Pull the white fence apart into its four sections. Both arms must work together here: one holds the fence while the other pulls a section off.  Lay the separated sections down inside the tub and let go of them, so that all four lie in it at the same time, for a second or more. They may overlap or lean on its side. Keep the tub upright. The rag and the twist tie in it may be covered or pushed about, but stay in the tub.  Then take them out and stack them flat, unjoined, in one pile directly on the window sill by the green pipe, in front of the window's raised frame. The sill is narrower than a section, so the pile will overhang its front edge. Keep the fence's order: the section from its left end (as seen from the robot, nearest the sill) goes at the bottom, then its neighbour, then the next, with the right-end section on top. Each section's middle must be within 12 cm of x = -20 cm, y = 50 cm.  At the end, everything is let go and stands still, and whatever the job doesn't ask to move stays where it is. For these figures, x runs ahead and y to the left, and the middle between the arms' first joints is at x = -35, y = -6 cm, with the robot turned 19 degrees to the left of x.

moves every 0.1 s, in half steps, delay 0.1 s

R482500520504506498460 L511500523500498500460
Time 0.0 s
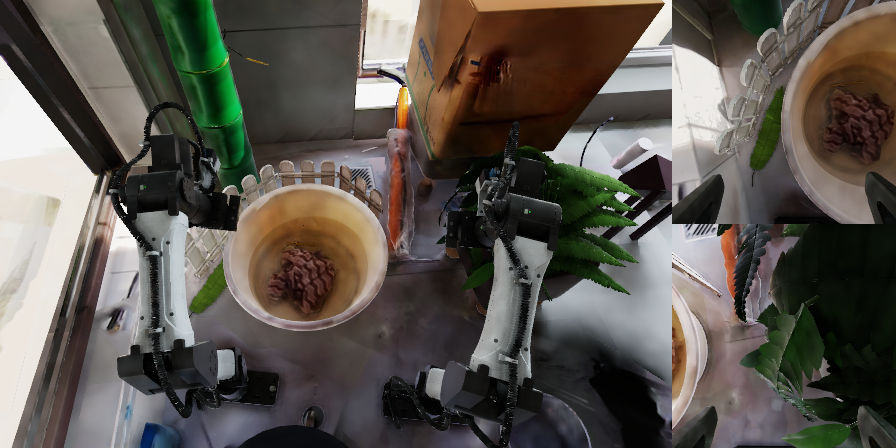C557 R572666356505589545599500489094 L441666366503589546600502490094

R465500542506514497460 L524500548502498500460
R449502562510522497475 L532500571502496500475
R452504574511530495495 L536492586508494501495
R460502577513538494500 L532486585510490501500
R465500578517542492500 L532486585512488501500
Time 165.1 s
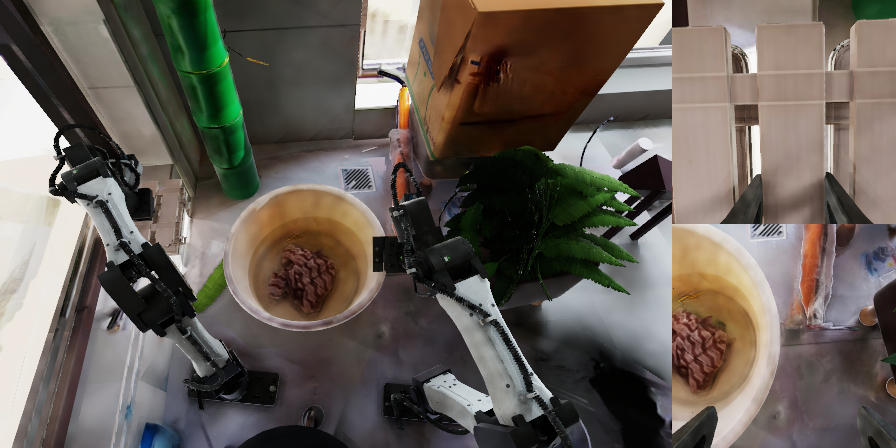C557 R538677352499582557600501501094 L392690383495592539599500512038

L502504498
L502504498
L502504498
L504516498
L504528496
L504536496
L502542498
L498530502
L496522504506500503490
L498514502504500504490
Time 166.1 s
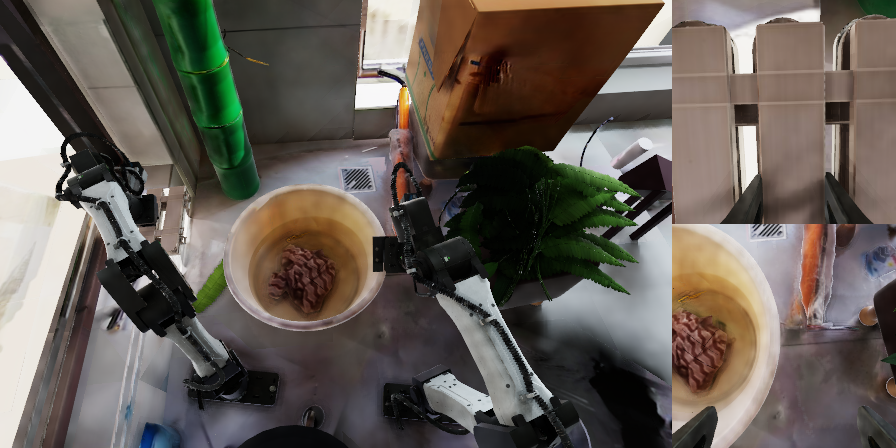C557 R538677352499582557600501501094 L392696382497593537599499511038

L502514496
L504512496500500502514
L503512494500500500508
L505514493498500500505
L503514492
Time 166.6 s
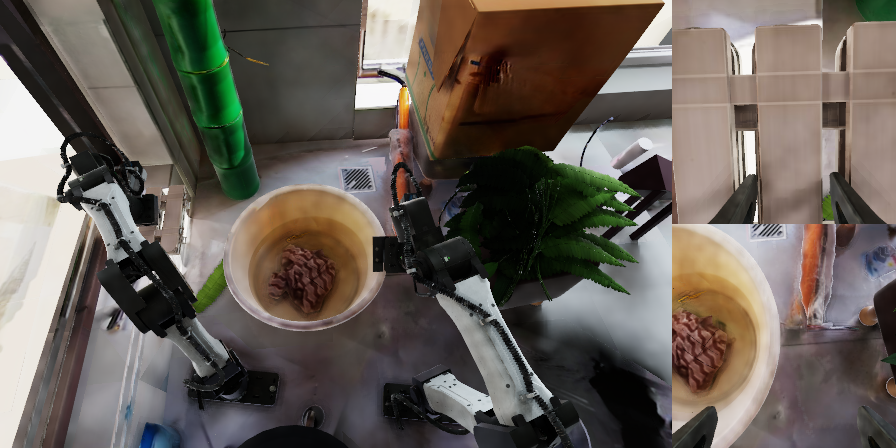C557 R538677352499582557600501501094 L392696383496592539599500511047

L505512491
L505514491
L505514491
L505498491
L505486491
L505460491
L503436492
L511414495498500500526
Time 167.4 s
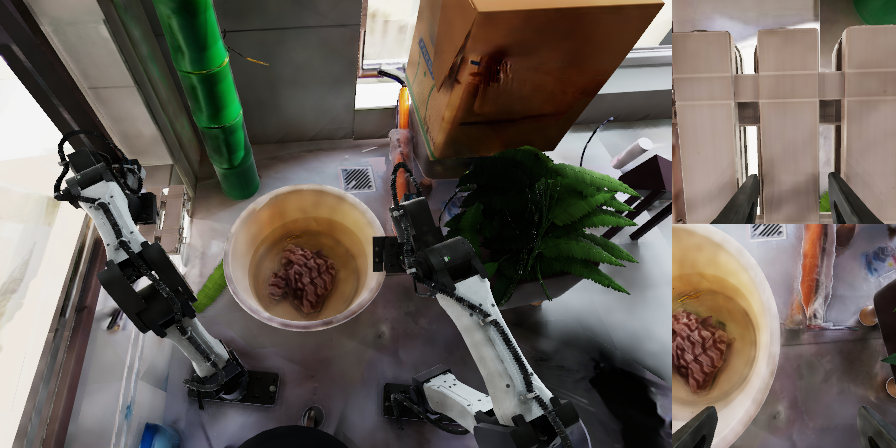C557 R538677352499582557600501501094 L392692383496592540599500511046

L523412491496500498526
L533414486491500495536
L538418484489498493522
L534456484487498491512
L530494479485496490500
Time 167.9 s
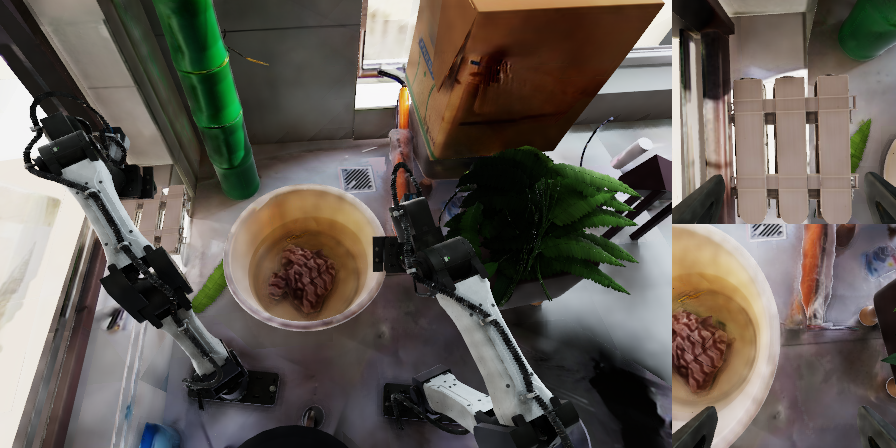C557 R538677352499582557600501501094 L392670385492589545599504510093

L522520477483496490500
L513522486487494491500
L507516493491494495500
L506510497494496499500
L506508497494496499500
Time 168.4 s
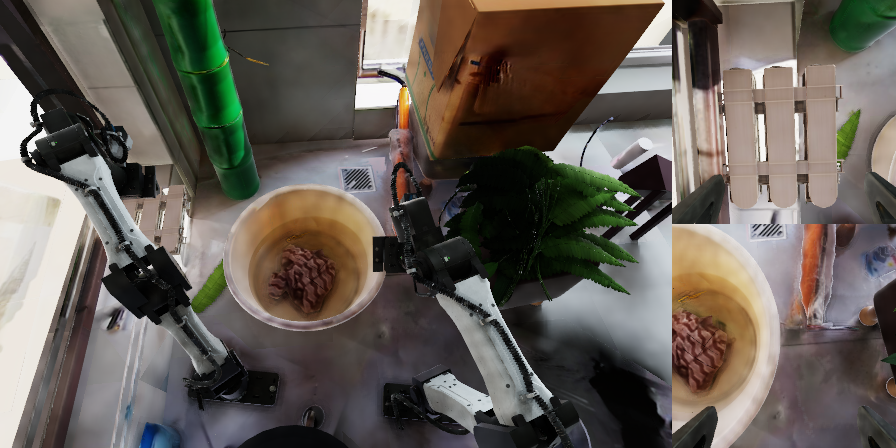C557 R538677352499582557600501501094 L395670383496591541600500510093

L506508497494496499500
L504508498494496499500
L504508500496496498500
L504506500496496500500
L504506500496496500500
L504506500496496500500
L504506500496496500500
L504506500496496500500
L504506500496496500500
L502506498496496500500
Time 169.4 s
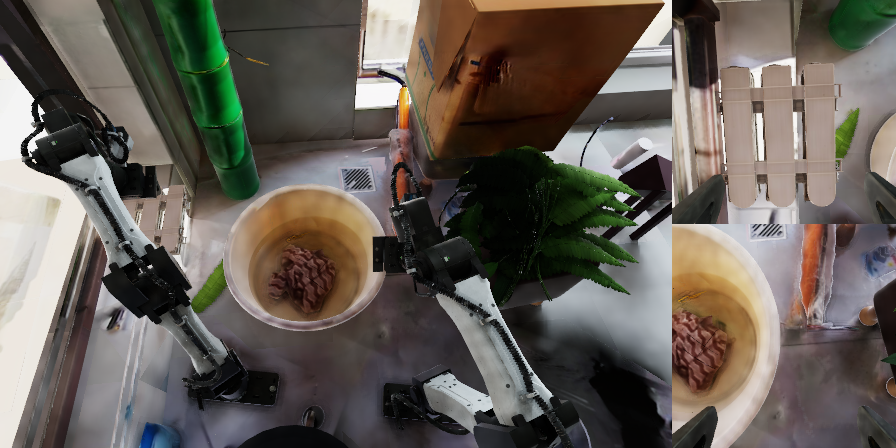C557 R538677352499582557600501501094 L395670383496591540600500510093

L500506496
L498506496
L498506496
L498506496
L498506496
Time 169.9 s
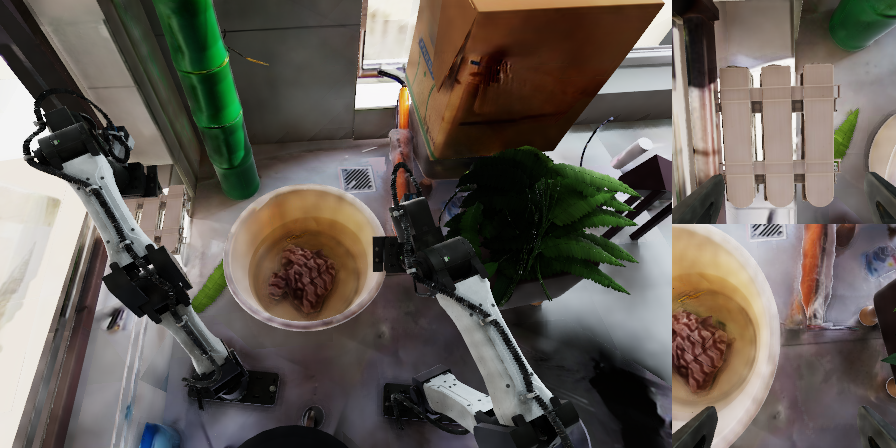C557 R538677352499582557600501501094 L396670383496592540599500511093

L500506496
L500506496
L500504498
L500504498
hold
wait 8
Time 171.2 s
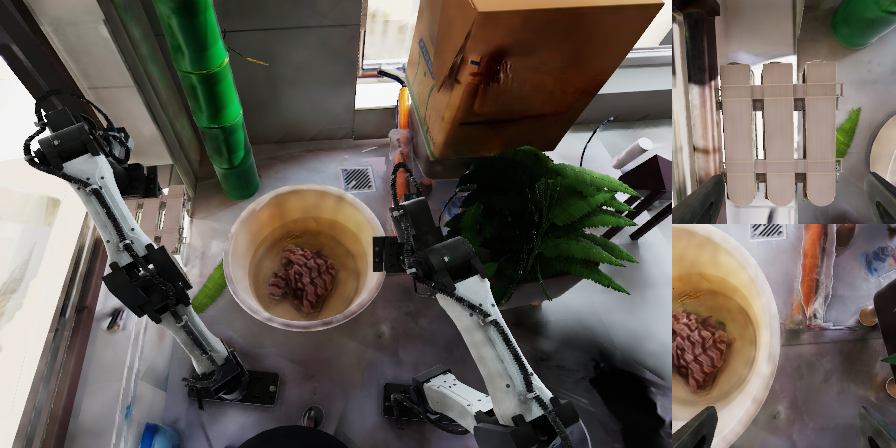C557 R538677352499582557600501501094 L395671383495592539599500511093

hold
hold
hold
hold
hold
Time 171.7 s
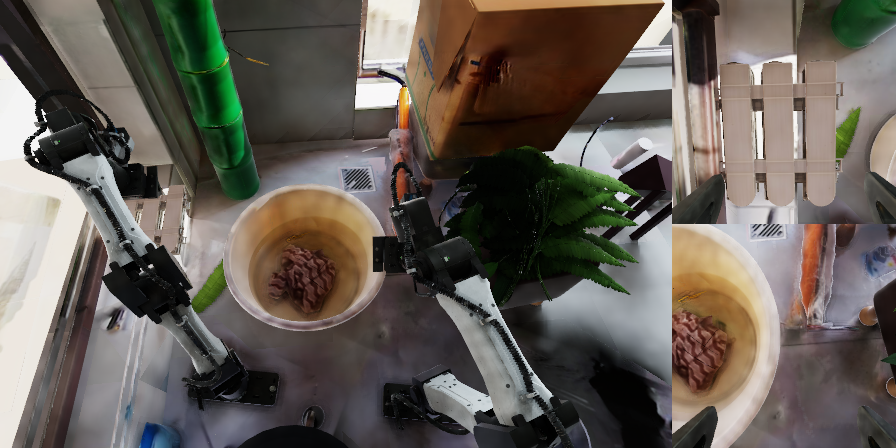C557 R538677352499582557600501501094 L395671383495592539599500511093

done
